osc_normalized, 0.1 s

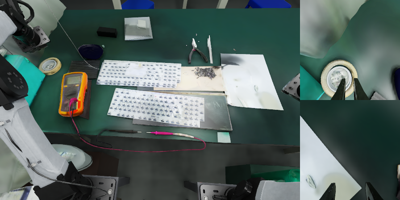R 337 -477 84, 43 -42 -80, -68 -73 1, 44. L 522 523 110, 46 39 -80, 64 -77 -1, 14. Camera 56 3 530, 46 6 -89, 6 -100 -4

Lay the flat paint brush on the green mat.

[-0.041, -0.040, -0.017, 0.005, 0.001, -0.021, 0.04, 0.000, 0.000, 0.000, 0.000, 0.000, 0.000, 0.71]
